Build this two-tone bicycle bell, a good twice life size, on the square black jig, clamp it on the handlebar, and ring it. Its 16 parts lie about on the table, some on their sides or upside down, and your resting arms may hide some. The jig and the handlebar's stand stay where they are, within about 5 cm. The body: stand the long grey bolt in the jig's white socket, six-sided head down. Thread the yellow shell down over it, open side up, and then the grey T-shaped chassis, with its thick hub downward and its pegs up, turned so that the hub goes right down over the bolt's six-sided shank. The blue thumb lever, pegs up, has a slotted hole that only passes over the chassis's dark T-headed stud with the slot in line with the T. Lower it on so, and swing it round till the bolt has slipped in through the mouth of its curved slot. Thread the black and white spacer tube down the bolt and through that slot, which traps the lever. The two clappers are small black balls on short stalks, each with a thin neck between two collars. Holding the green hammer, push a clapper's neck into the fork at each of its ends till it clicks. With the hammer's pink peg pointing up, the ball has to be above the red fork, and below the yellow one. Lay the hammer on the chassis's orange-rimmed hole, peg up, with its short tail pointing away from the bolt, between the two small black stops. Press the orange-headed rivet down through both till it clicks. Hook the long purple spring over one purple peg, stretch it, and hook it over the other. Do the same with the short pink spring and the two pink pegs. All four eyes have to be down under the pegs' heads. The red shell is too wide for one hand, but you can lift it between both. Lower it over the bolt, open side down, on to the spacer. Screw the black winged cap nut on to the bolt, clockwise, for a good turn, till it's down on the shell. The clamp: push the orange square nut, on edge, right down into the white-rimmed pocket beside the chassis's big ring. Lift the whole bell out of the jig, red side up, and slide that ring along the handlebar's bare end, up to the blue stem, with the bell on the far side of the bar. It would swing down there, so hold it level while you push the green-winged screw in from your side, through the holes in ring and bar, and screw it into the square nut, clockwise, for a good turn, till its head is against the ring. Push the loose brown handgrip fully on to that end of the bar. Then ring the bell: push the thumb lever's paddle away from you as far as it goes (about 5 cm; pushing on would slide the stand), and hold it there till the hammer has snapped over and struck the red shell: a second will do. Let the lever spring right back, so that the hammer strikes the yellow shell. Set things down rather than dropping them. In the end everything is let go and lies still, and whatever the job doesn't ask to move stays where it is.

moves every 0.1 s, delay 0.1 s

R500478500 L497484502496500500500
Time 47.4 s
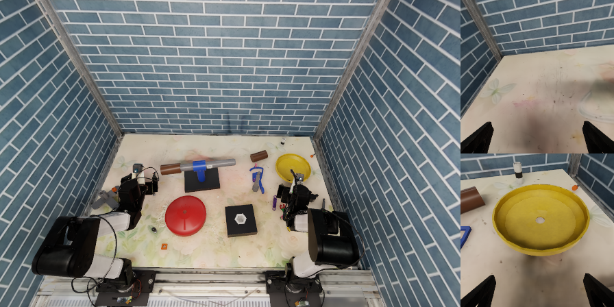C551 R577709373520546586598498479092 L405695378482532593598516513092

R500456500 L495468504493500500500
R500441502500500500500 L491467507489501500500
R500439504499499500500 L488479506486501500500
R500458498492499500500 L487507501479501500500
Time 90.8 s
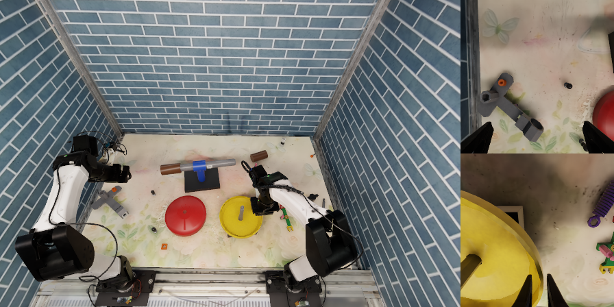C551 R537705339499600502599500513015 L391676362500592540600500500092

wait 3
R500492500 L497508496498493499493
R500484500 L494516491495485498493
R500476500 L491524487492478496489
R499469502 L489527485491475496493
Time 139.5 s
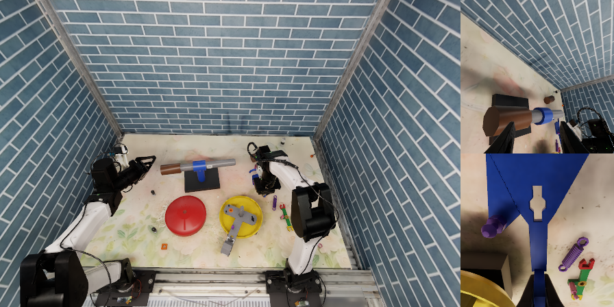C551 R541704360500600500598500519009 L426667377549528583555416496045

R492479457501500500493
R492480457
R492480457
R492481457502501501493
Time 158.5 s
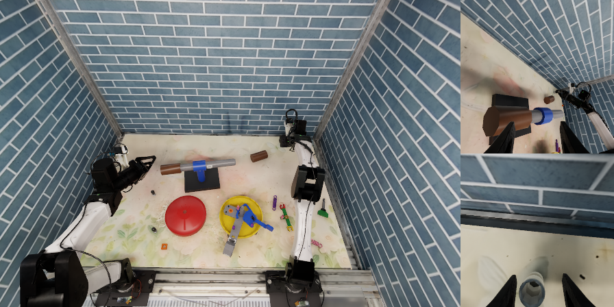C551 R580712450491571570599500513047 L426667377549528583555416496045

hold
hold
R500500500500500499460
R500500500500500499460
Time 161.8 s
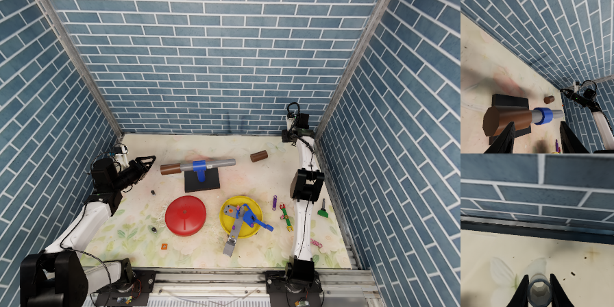C551 R580703450491571570599500513021 L426667377549528583555416496045

R500498500
hold
R500498500
R500498500
R482484493501497500490
R465469486501494500490
R449450479502491500490
R456435492509492499490
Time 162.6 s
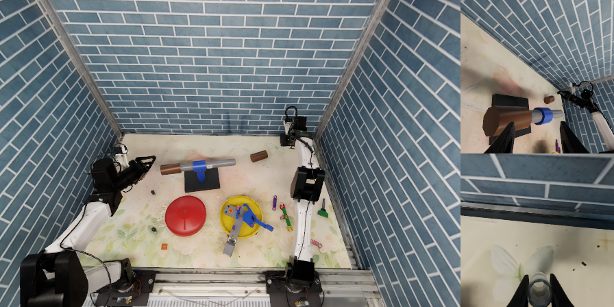C551 R576709445489577563599502515021 L426667377549528583555416496045

R455425491511491500490
R457432483509491500490
R453442471505490500490
R454449468504490501490
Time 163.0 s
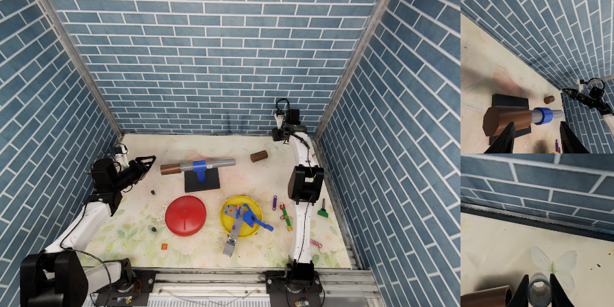C551 R562693441484573566597500524021 L426667377549528583555416496045

R455450470505490501490
R460454471505491501490
R473463479505493502490
R475466477504493502490
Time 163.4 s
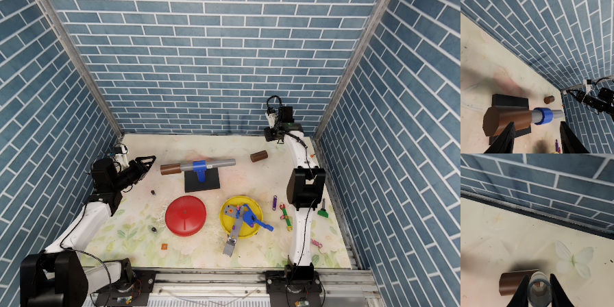C551 R550683433479573565595499532021 L426667377549528583555416496045

R473467474504492502490
R468464467504491502490
R471464474505492502490
R471462472505492502490
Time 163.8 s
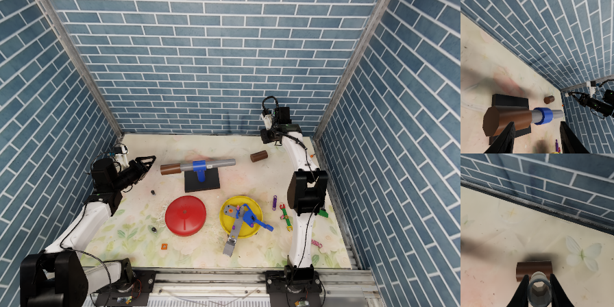C551 R544679426475573563593499537021 L426667377549528583555416496045

R472465469504492502490
R471470461503491502490
R475473468503492503490
R476473466503492503490
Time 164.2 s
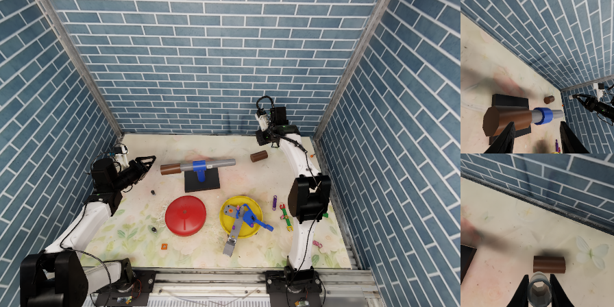C551 R536672418471572563590498543021 L426667377549528583555416496045

R476473464503492503490
R474475457502491502490
R477476466503492502490
R478476464503492503490
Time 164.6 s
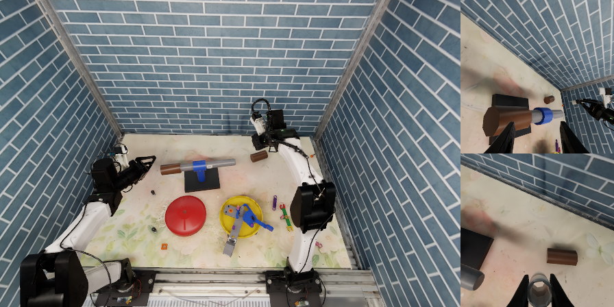C551 R530668408467572561587498548021 L426667377549528583555416496045

R480481460502492503490
R478483453502491502490
R480481463503492503490
R482480462503492503490
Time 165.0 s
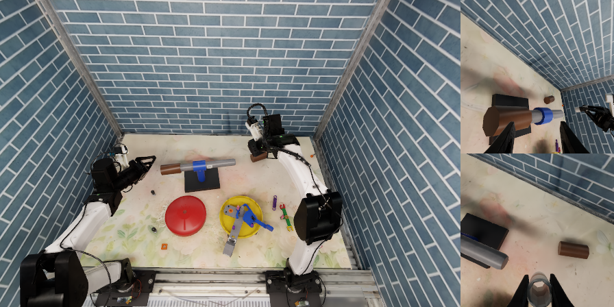C551 R524665396463572559584498555021 L426667377549528583555416496045

R484484460503492503490
R483488452502491502490
R484487461502492503490
R485486462503491503490
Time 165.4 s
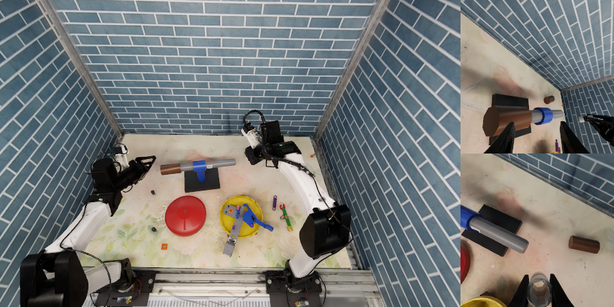C551 R520663385459571557580498560021 L426667377549528583555416496045

R487491458502491503490
R486496450501490502490
R487493460502492503490
R489492461502492503490
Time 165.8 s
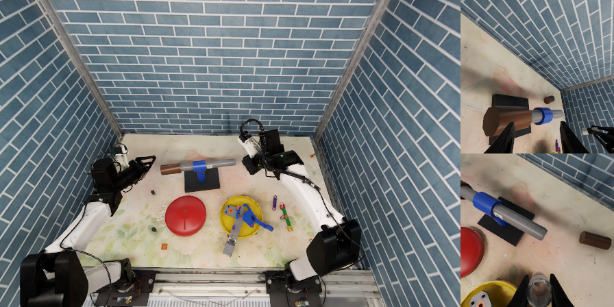C551 R518663375456571555576498565021 L426667377549528583555416496045

R491497459501491503490
R491502451501490502490
R492499460501491503490
R493500460501491503490
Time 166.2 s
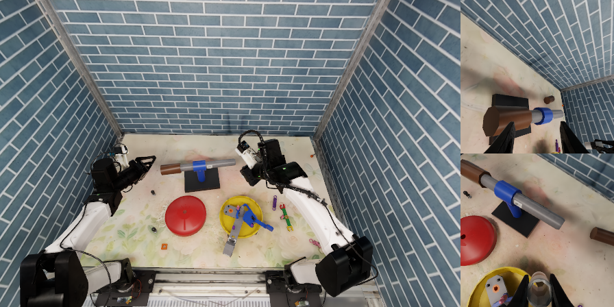C551 R516664362452571552571497570021 L426667377549528583555416496045

R494503459501491503490
R494509453500490502490
R494504461501491503490
R495502467501493503490
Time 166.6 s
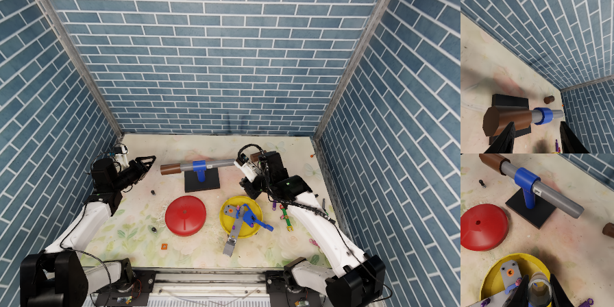C551 R515666351448570549566497575021 L426667377549528583555416496045

R497505471500493503490
R497508472500493502490
R497506475500494502490
R496503477500494502490
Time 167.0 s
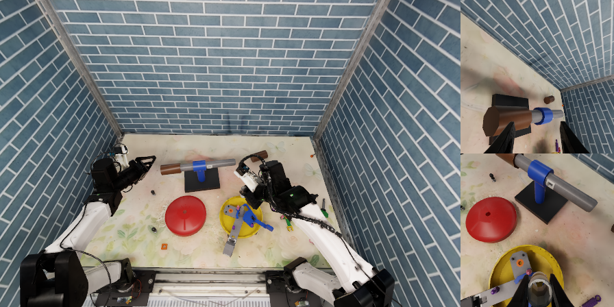C551 R515668345446570547563497577021 L426667377549528583555416496045

R497502481500495503490
R498503482500496502490
R498503483500496502490
R497502483500496502490
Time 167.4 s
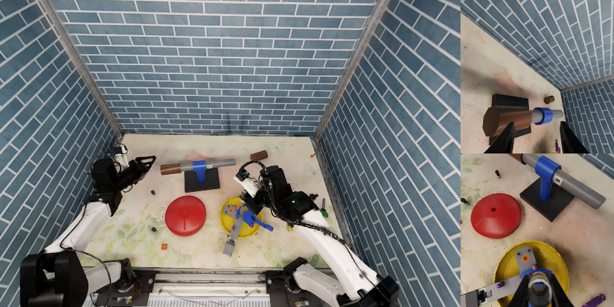C551 R515669341444570545561497579021 L426667377549528583555416496045

R498502484500496502490
R498502486500496502490
R498502489499497502490
R498501491499497502490
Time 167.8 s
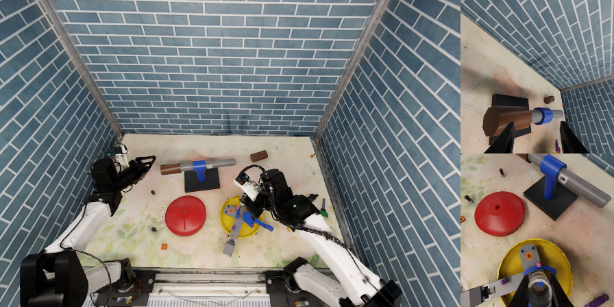C551 R515670339444569545560497580021 L426667377549528583555416496045

R497501491499497502490
R497501491499497502490
R497501491499497502490
R498500492
R498499495
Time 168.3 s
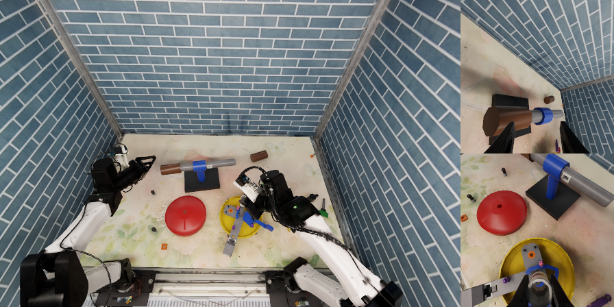C551 R515670337442569544558498581021 L426667377549528583555416496045

R499499497
hold
hold
hold
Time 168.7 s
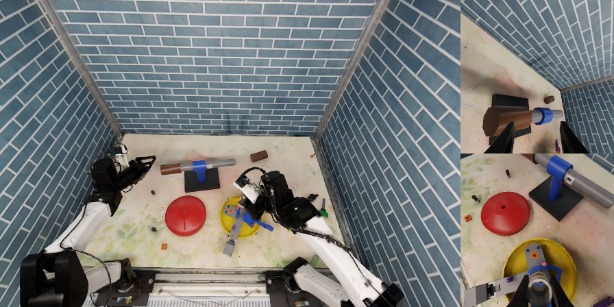C551 R514670336441568543557499582021 L426667377549528583555416496045

hold
R501503501
R502505501500501499490
R502506501499501498490
R502504502
R502502503
R502502503
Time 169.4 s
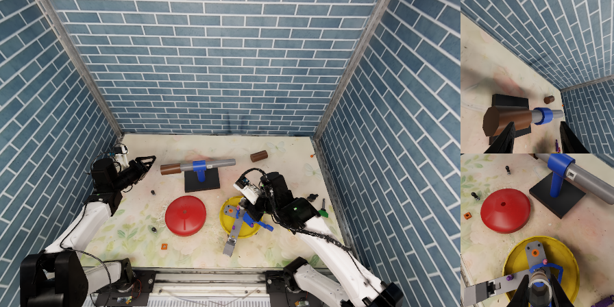C551 R514671336441570542557499582021 L426667377549528583555416496045

R502502503
R502501503
R502501503
R502501503
R502501503
R501501503
R501501503
R501501502
R501500502
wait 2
